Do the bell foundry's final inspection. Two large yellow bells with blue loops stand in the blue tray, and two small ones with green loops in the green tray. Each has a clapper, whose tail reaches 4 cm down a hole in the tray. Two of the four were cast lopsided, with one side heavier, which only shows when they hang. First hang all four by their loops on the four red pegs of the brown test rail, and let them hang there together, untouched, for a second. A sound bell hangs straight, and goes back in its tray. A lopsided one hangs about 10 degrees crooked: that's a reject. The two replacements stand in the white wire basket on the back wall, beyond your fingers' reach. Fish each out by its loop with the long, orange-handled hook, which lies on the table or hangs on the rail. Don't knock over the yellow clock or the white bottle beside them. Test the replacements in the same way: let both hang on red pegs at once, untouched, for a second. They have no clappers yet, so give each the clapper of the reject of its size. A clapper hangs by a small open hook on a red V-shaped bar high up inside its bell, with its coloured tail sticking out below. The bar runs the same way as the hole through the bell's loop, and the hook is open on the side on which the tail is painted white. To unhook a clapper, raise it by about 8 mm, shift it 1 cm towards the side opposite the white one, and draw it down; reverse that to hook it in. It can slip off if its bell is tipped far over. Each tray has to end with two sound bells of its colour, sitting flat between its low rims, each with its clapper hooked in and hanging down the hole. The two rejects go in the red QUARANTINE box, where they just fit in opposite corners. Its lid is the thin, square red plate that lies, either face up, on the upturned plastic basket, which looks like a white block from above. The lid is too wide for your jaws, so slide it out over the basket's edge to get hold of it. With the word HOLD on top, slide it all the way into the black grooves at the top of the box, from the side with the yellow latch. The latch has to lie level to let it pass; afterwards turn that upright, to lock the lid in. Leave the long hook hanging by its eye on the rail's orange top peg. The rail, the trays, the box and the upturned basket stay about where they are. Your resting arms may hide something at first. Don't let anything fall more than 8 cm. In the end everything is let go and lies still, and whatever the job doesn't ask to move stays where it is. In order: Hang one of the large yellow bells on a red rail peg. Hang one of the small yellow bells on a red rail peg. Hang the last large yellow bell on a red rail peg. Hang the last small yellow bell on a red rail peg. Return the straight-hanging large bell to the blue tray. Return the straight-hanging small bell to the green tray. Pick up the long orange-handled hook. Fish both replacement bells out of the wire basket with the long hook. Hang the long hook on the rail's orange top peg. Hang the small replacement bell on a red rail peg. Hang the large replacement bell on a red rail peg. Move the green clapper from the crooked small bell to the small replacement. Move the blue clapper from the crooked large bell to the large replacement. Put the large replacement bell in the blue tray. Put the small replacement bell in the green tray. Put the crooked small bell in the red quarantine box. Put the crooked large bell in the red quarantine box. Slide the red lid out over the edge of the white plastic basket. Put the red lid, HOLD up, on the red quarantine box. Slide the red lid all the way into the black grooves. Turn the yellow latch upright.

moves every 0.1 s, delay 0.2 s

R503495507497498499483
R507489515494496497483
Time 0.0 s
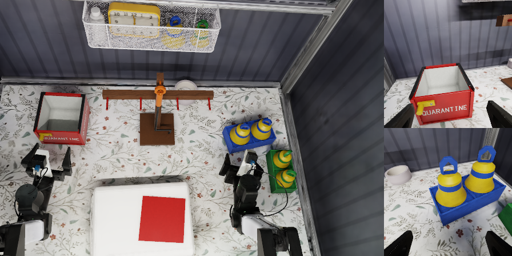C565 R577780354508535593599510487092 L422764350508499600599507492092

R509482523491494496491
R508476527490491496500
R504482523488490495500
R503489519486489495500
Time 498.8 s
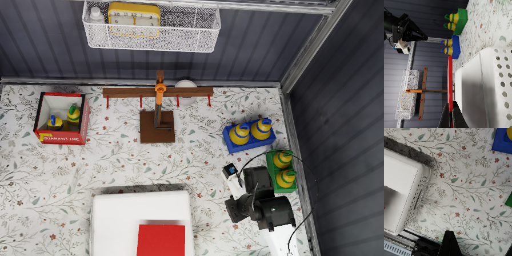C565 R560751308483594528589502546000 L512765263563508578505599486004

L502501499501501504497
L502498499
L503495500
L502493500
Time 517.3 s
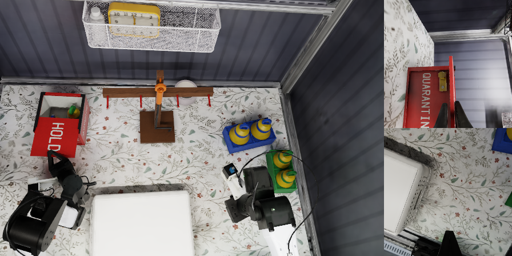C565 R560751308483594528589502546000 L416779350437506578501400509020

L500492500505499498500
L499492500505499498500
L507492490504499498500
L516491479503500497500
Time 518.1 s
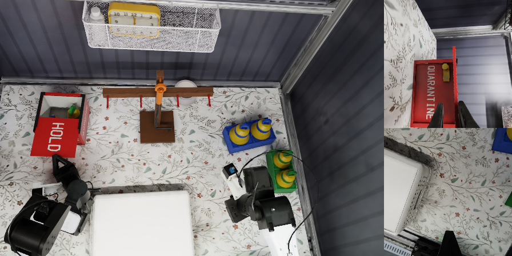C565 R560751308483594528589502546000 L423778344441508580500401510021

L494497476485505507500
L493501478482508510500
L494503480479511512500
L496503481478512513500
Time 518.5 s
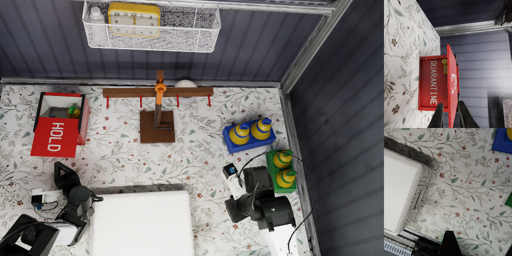C565 R560751308483594528589502546000 L424776337444516582503402522021

L496504482477513514479
L496507482476514514479
L496509483475514515493
L496510485475514515500
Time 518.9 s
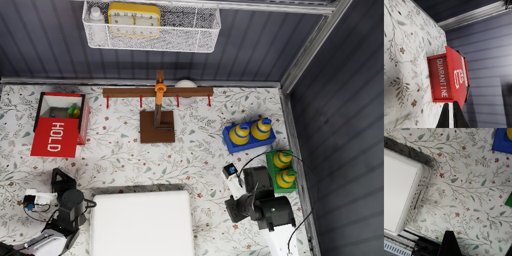C565 R560751308483594528589502546000 L424774333453527584517409538000

L497510488475515516500
L497507492476515515500
L498501496478515514500
L498498497479515513500
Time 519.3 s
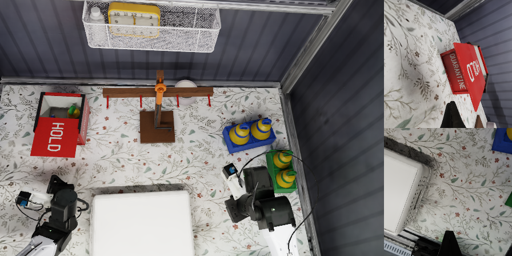C565 R560751308483594528589502546000 L422778329460543581534424556000

L498498496479515513500
L497498495480516514500
L497497495480516514500
L496496495480516514500
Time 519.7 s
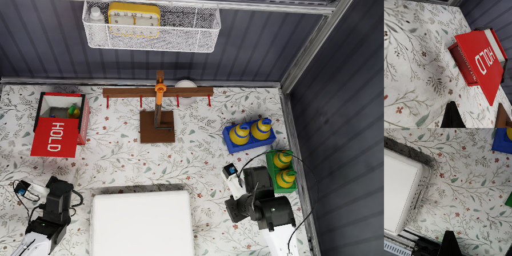C565 R560751308483594528589502546000 L422780329466557575550443565000

L497494497481515513500
L496496498480515513500
L495500501479515514500
L494501505479515514500
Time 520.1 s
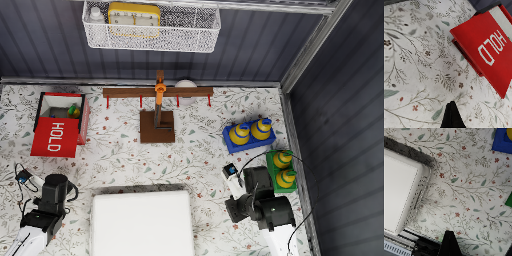C565 R560751308483594528589502546000 L421779328470568567565463566000

L494500510480515514500
L494499514480515514500
L493498517480515514500
L493498518480515514500
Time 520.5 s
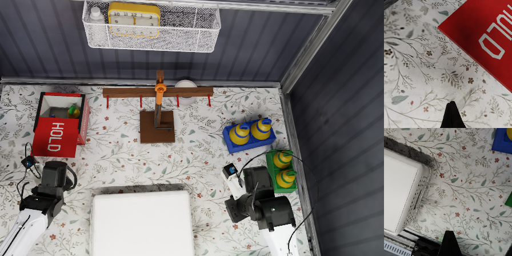C565 R560751308483594528589502546000 L420782331471579554577486562000

L492498515483514512500
L493497511485512511500
L493496504490508508500
L494494501494505506500
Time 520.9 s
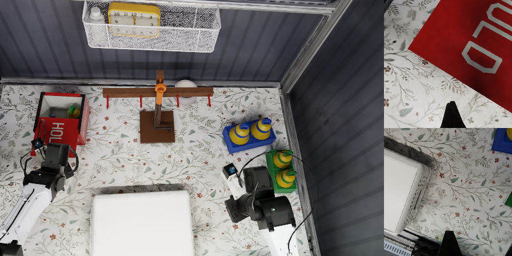C565 R560751308483594528589502546000 L419783338470585543586505551000

L494493498498502504500
L495492500
L495491502
L495491503502499502500
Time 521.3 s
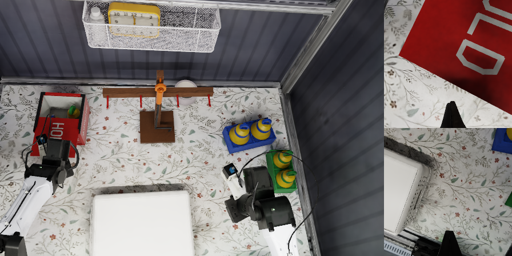C565 R560751308483594528589502546000 L419784337470587538588511546000

L495491513501499502500
L496492522500499502500
L498496529498499502500
L499501527496499502500
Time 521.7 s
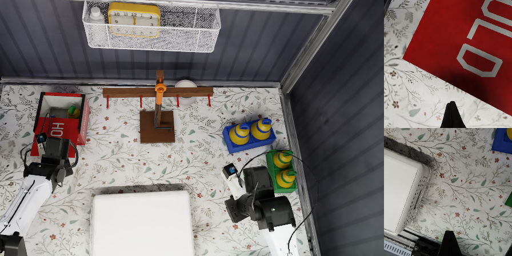C565 R560751308483594528589502546000 L418781341469587539588511546000

L499503525495499502500
L498501526495499501500
L499498528493499501500
L499498527490500501500
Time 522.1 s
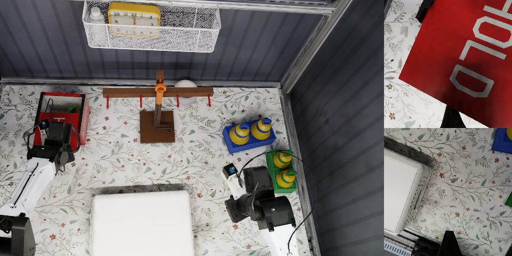C565 R560751308483594528589502546000 L418781351468588535588513546000

L500500516491500501500
L501502508489500500500
L501504503488500500500
L501503506488500500500
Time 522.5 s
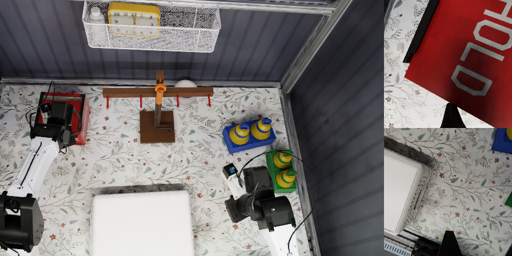C565 R560751308483594528589502546000 L418779360467590530588517545000

L501506504489500500500
L501507500489500500500
L501507499490500500500
L501507500491500499500
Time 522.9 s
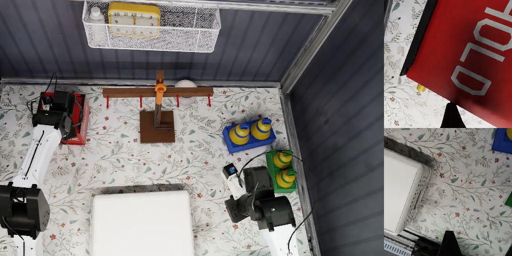C565 R560751308483594528589502546000 L418778365467592523588520544000

L501507501492500499500
L501507503492500499500
L501507504494500499500
L501507503497500499500
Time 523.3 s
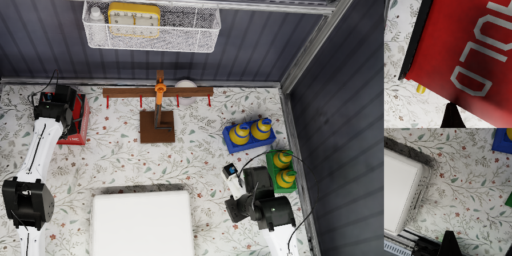C565 R560751308483594528589502546000 L418778366467593516588524542000

L501508503
L501508504
L501508504
L501508504
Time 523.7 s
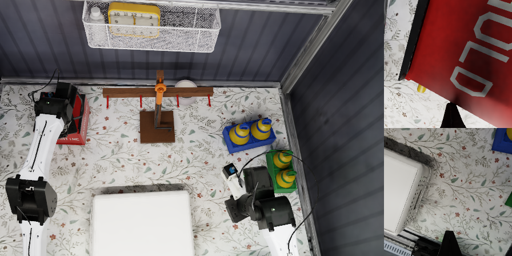C565 R560751308483594528589502546000 L418778365467594513588525541000

L501508504
L501507504
L501507504
L502507495
L503507488
L503495482
L502472481
L501457486511499497500
L500455483517499495500
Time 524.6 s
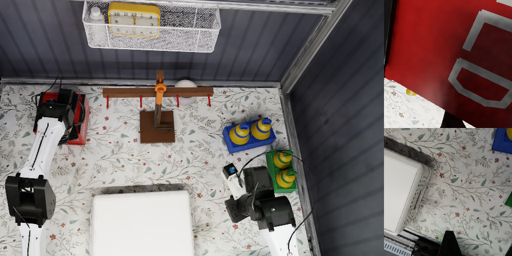C565 R560751308483594528589502546000 L418785362468594509588526539000

L500467481519498493500
L500479488521498492500
L501486496523498491540
L502489498524498491540
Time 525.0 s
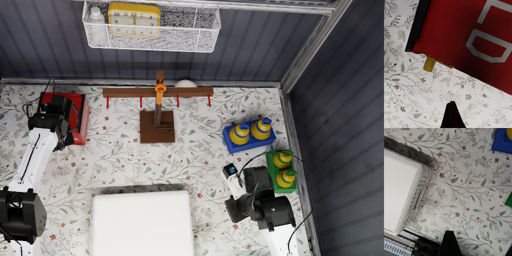C565 R560751308483594528589502546000 L418778355473594521589516543000

L503486500526498490529
L504483501528498490505
L504481502529498489500
L504481502530498489500
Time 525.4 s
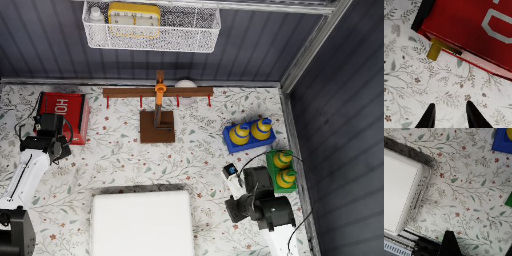C565 R560751308483594528589502546000 L417781350479591537589501546042

L503481503529498489500
L503481503529498489500
L504480504529498489500
L504479503529499489500
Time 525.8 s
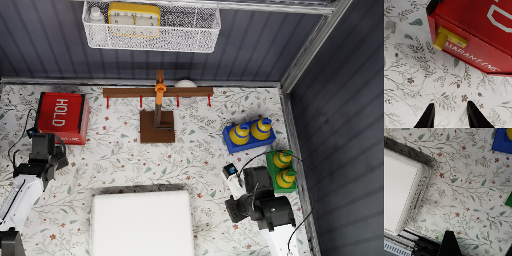C565 R560751308483594528589502546000 L418783347486582555587484546042

L503478503529499489500
L502477504529499490500
L501476506529499490500
L500475508528499490500
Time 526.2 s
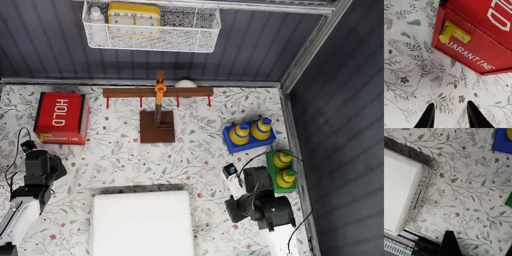C565 R560751308483594528589502546000 L417786343491570571584467543042

L497474510528499490500
L495472511527499491500
L494473512527500491500
L494476512525500492500
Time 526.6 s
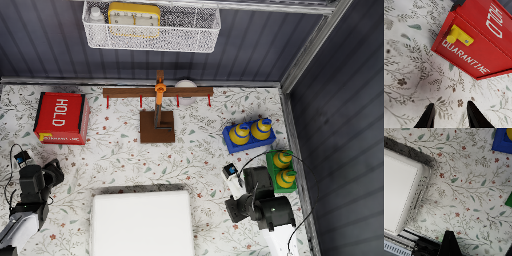C565 R560751308483594528589502546000 L415786343494556583580453538042

L493480512523501492500
L492480512523501492500
L492477512522501493500
L493477511520501494500
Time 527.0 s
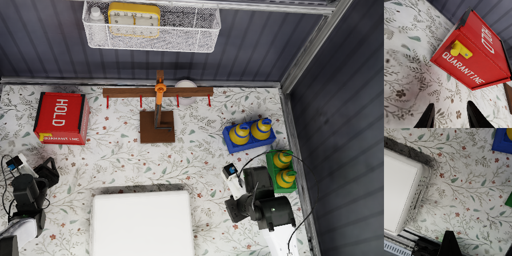C565 R560751308483594528589502546000 L411786345495541591576442530042

L496475510519502495500
L498477508515502496500
L499481505513502497500
L498483505513502497500
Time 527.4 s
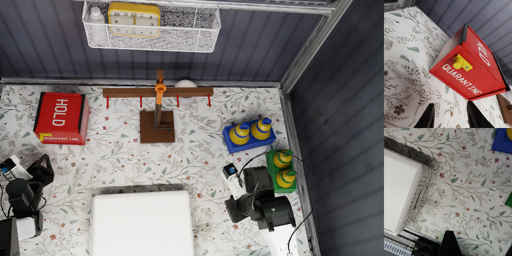C565 R560751308483594528589502546000 L408785347496529596573435523042

L496486504512501496500
L497488503510501496500
L501485502509502498500
L503484502507502499500
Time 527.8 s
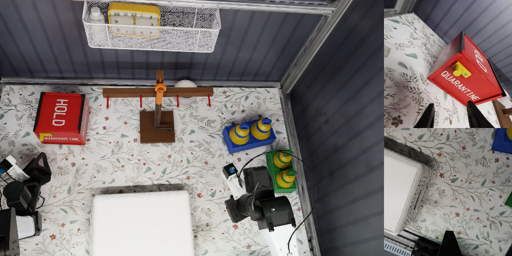C565 R560751308483594528589502546000 L406784348496522597571432518042

L504487501505502499500
L503490500504501499500
L503490500503501499500
L503492500
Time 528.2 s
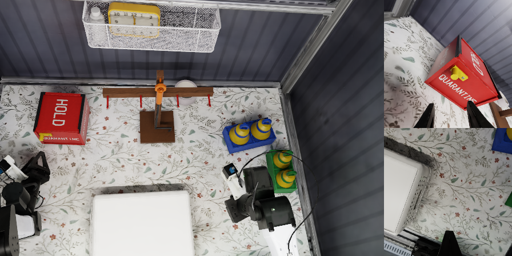C565 R560751308483594528589502546000 L406782349497518598571431515042

L502494500
L502494500
L501494500
L501495500
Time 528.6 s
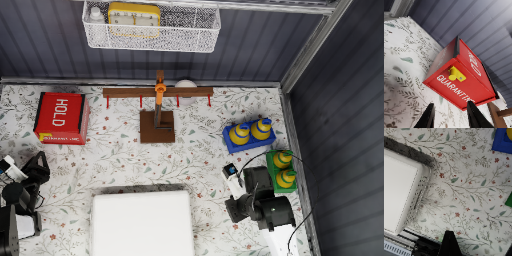C565 R560751308483594528589502546000 L406782349498517598570430514042

L500497500
hold
hold
hold
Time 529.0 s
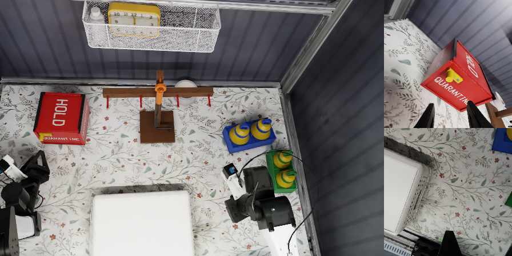C565 R560751308483594528589502546000 L406780349498516599570430513042

hold
L502503513
L505505526499501501500
L504507536
L504513540
L501517533496499501500
L499517529495498501500
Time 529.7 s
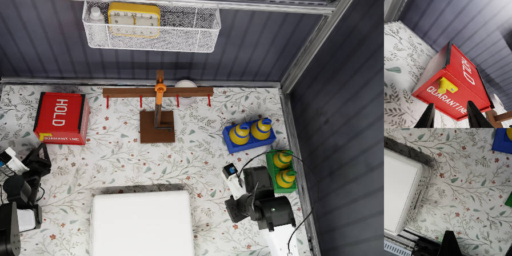C565 R560751308483594528589502546000 L407778358500513599571430509042

L499515519496498500500
L499514511496498500500
L499515505496498500500
L499514504496499500500
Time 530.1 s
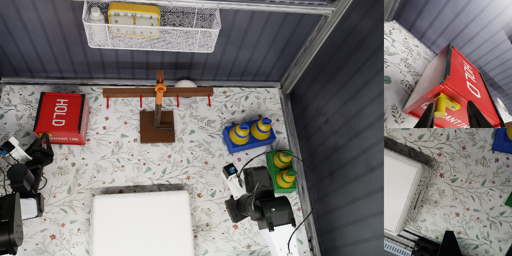C565 R560751308483594528589502546000 L407779364499513599571431510042

L505510505496499500500
L510507505496499500500
L510498504497499500500
L507488504
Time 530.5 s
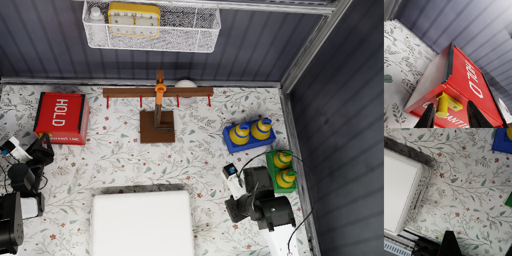C565 R560751308483594528589502546000 L408781364499515599571431511042

L507480503
L510473504
L513477504
L515483504
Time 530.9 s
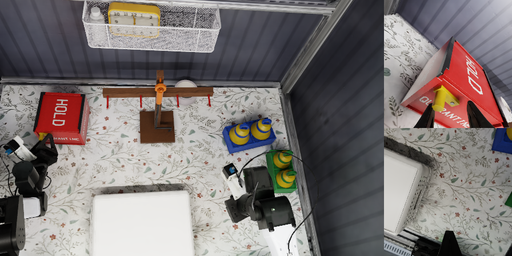C565 R560751308483594528589502546000 L410779364497519598571431516042

L513489504
L510491503
L507489503
L503488503
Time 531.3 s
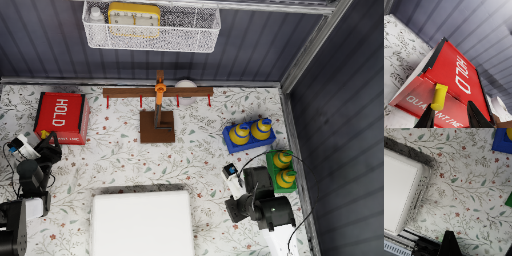C565 R561751308483594528589502546000 L415778364499519598571431514042

L500489503
L499490503
L499490503
L500491503
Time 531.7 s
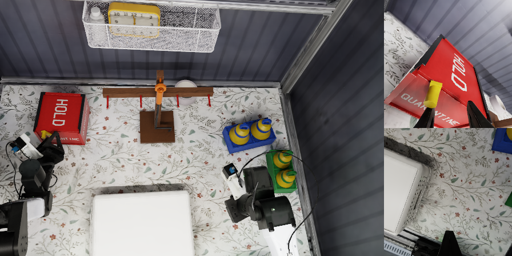C565 R560751308483594528589502546000 L416777364499519598571431514042

L500491503
L500491503
L499491503
L499491503503500501500
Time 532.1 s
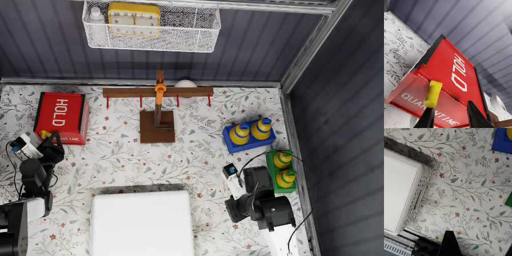C565 R561751308483594528589502546000 L416777365498520598571431515042

L499491503503500501500
L500492503503500501500
L499492502503500501500
L499492502503500501500
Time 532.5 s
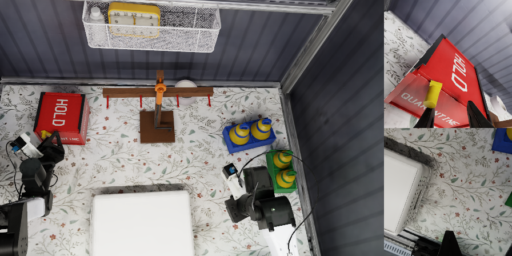C565 R560751308483594528589502546000 L416777365498520598571431516042

L499492502503500501500
L499492502503500501500
L500492502503500501500
L499492502503500501500
L499492502503500500500
L499493502503500500500
L500493501
L499497500
L500513495496500500500
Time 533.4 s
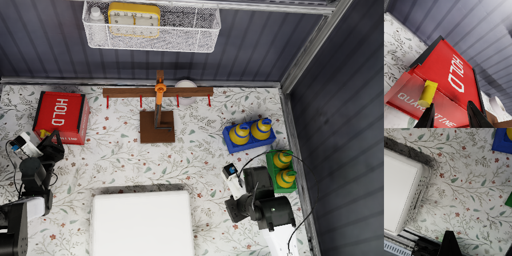C565 R560751308483594528589502546000 L416771367498513599572431511042

L501533493489500499500
L500535494487500499500
L498533495488500499500
L497528496489500499500
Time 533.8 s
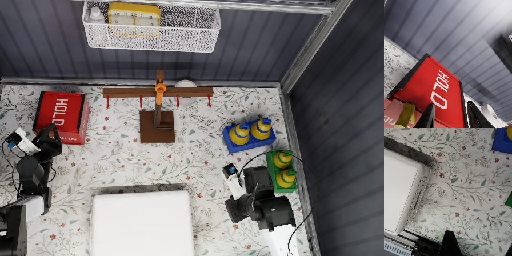C565 R561751308483594528589502546000 L415766367498507600572431507042

L498523497491500499500
L499521498492500499500
L499519498493500499500
L499518498493500499500
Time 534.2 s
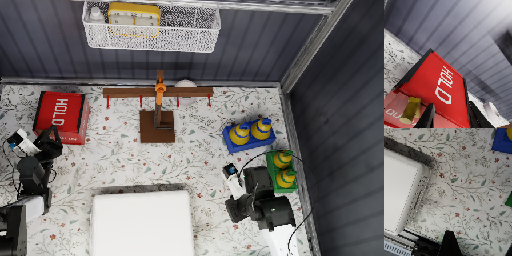C565 R561751308483594528589502546000 L415768367498511599572431509042

L499517498493500499500
L499517498493500499500
L499516498494500499500
L499513498495500500500
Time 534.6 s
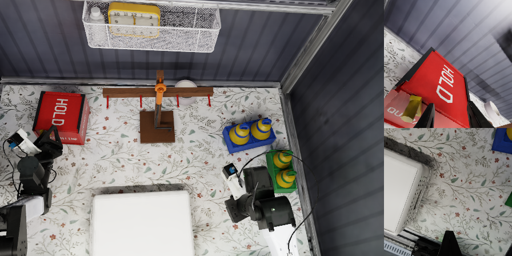C565 R561751308483594528589502546000 L415769367498513599572431510042

L499510499497500500500
L500508499
L500506499
L500505499
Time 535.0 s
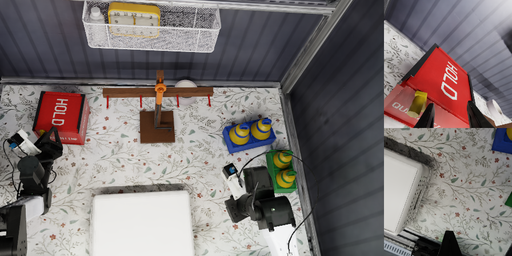C565 R561751308483594528589502546000 L415772366498516599572431513042

L500503499
L500502499
hold
hold
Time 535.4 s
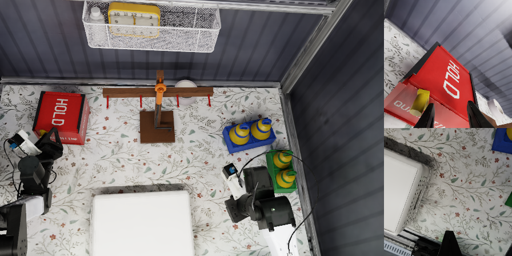C565 R561751308483594528589502546000 L415773366498516599571431513042

hold
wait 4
L494504499
L489509497
L490508497
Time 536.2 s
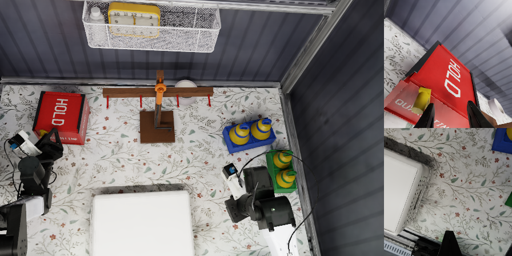C565 R561751308483594528589502546000 L415773366497517599572432514042

L496505498
L502499500
L503497500
L502496489
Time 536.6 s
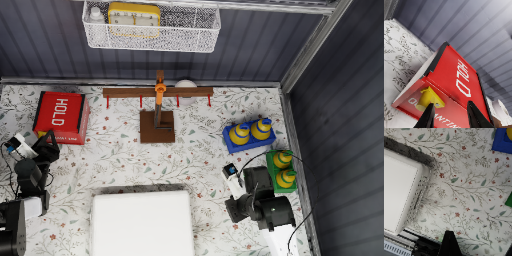C565 R561751308483594528589502546000 L412776365496517598571432515042

L502496478
L501492471
L500480473503501500500
L500474484505501500500
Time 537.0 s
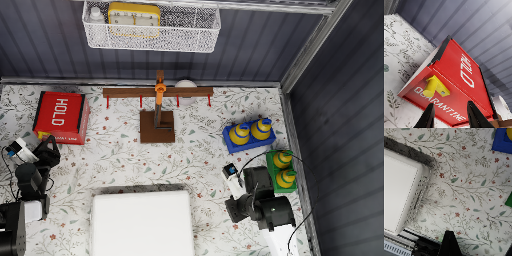C565 R561751308483594528589502546000 L412781359497522597571432518042

L500478487505501500500
L499488487503501500500
L499493486
L496490491503501500500
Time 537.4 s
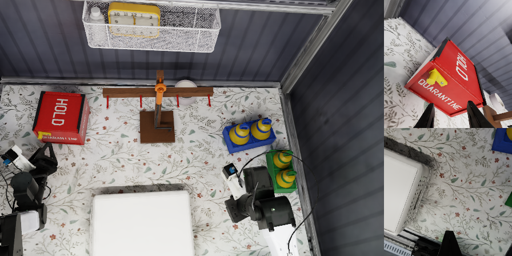C565 R561751308483594528589502546000 L412777353497520598571431516042

L495486496504501501500
L494485499505501501500
L494486498504502501500
L494487498504502500500
